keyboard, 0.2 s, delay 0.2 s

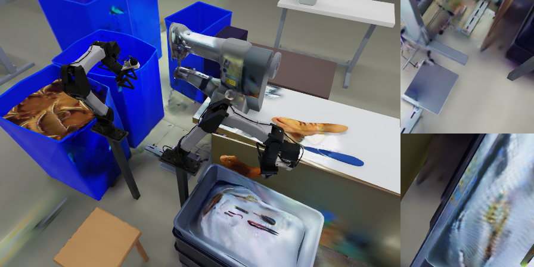R 292 944 604, 3 100 1, -2 1 -100, 46. L -362 809 1091, 65 76 -5, 1 -8 -100, 91. Camera 1021, 0 75 66, 100 0 0

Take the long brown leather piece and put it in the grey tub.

R> d9 f17 s17 k1 x44
